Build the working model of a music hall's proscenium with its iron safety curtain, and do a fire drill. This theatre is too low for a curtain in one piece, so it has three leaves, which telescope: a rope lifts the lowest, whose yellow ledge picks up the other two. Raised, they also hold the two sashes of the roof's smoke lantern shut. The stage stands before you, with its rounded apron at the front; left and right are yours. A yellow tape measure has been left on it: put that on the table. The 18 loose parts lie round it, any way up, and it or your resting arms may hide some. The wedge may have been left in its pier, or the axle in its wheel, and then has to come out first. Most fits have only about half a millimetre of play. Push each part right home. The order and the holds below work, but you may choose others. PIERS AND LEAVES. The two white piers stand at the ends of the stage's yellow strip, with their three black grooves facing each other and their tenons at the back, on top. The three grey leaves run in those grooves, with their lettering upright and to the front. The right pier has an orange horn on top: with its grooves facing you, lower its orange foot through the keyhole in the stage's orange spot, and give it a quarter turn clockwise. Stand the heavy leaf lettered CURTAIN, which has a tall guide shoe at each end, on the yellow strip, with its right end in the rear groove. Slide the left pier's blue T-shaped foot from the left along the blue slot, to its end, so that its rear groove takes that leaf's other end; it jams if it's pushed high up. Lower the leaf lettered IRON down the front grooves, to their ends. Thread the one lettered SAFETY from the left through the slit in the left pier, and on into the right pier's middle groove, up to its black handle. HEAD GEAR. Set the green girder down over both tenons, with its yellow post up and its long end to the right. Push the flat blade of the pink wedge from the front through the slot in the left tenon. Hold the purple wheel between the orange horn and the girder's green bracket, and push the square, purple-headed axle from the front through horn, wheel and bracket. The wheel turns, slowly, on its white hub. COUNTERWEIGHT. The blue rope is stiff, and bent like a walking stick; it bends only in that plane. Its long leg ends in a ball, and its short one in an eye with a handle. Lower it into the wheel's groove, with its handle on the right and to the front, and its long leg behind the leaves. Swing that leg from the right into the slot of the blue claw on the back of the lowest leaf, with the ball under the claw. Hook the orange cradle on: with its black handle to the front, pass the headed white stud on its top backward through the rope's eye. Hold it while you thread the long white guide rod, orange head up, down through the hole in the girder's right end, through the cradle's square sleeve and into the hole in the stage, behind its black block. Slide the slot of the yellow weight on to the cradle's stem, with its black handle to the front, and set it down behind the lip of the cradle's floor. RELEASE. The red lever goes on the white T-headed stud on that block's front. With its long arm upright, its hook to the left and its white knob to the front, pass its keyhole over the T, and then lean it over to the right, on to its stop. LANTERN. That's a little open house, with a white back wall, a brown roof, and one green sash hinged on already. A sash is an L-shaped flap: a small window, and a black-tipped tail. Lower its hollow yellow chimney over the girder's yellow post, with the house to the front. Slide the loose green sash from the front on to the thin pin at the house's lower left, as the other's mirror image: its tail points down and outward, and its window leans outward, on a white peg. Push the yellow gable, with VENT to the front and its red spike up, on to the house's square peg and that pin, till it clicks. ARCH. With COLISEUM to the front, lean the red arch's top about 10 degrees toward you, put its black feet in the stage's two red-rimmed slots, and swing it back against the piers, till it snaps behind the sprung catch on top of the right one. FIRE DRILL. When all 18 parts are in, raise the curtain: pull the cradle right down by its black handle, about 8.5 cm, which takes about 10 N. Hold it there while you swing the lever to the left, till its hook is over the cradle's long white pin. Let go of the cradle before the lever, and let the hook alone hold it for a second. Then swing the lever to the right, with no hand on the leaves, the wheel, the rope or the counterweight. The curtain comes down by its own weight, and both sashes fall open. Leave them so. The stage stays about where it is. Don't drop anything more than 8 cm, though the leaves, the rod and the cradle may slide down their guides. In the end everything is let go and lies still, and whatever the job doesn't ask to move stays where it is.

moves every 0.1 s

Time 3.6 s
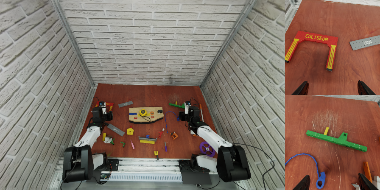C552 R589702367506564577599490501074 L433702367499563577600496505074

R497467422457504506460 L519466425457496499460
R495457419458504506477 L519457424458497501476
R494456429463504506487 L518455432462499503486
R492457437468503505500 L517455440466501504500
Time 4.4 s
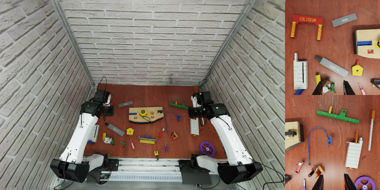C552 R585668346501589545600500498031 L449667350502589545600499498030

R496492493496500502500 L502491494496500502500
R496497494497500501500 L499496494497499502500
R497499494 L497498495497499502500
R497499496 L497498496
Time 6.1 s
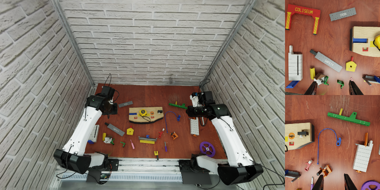C552 R580666347487586549599512505031 L456667350502594534600496507058

R488493510523485514500 L552522512482479493520
R488492510525484513500 L554524513483477496500
R489492509527482512500 L553524514486475499500
R489491509529481511500 L552524515489474501500
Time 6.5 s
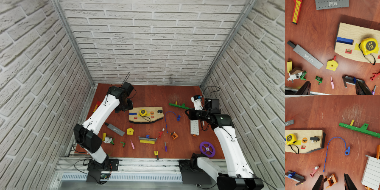C552 R579667347472575560596522517031 L473674356501598520597494522068

R490491507531480508500 L550525515492473502500
R490491504532480506500 L550525517495472503500
R491493502532481504500 L549527518498473503500
R492494501532481502500 L549529519500475502500
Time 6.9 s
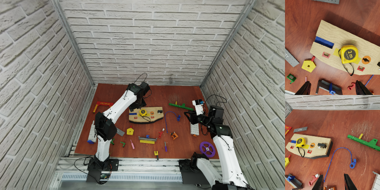C552 R578670347455554571589524538031 L496683365497599516589495545068

R493495500531482500500 L541530517502481501500
R495496499529483499500 L534529517503485501500
R495496498528485498500 L520528511501492502500
R495496497527485497500 L511527509500497502500
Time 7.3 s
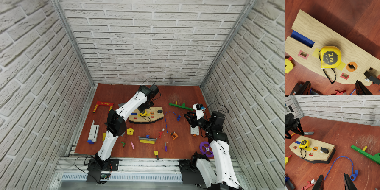C552 R577672347445537575583516553031 L508691369496598518583493555068

R496498496525487496500 L499526503498499503500
R497500495523488495500 L492525500497500504500
R499504495517491496500 L490521498497500504500
R501508496512494497500 L491513499498500504500
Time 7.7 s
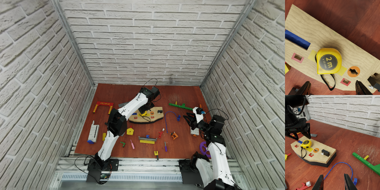C552 R577675346439527575579506561031 L509697370495599516583495556068

R501508497509496498500 L493507500
R501509497506497498500 L493505500
R501506498505498498500 L493505499
R501503498504498498500 L492505499498500503500
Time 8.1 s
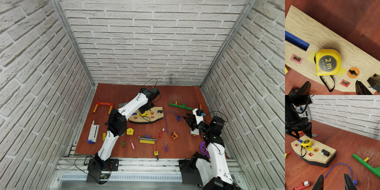C552 R577676345438524575577503563031 L509697370495598517583495556068

R501503498504499499500 L493505498498500502500
R501504498503499499500 L494504498
R501504498 L496503498
R501504498
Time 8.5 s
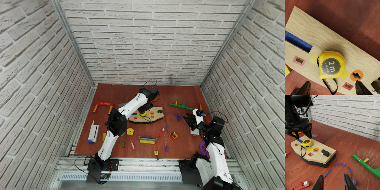C552 R577676345438523575577502564031 L507698370493599516583497556068

R501504498
R500502499
hold
hold
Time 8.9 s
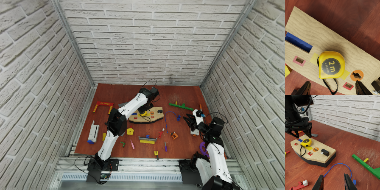C552 R577677345437523575577501564031 L507698370493599516583497556068

hold
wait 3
L499508502
L497515503500501500500
L497518504
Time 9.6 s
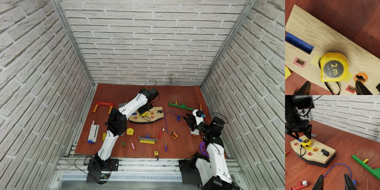C552 R577677345437522575577500564031 L506702369491599514583500556068

L499514505
L502509507
L502509507
L502508506
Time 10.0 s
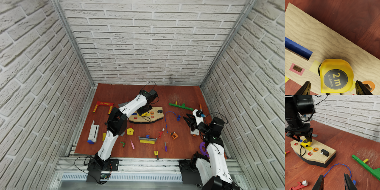C552 R577677345437522575577500564031 L505706370491599513583500555068

L502505505
L502505505
L502506504
L502505504
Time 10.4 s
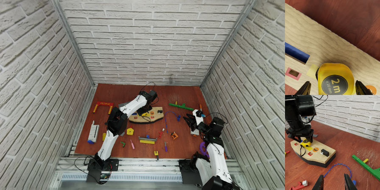C552 R577677345437522575577500564031 L505708371491599514584500555068

L501504504
L502504504
L501504503
L501503502
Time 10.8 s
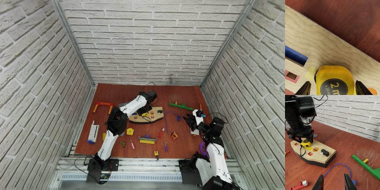C552 R577677345437522575577500564031 L505709371492599514584499555068

L501501502
L501501502
hold
hold
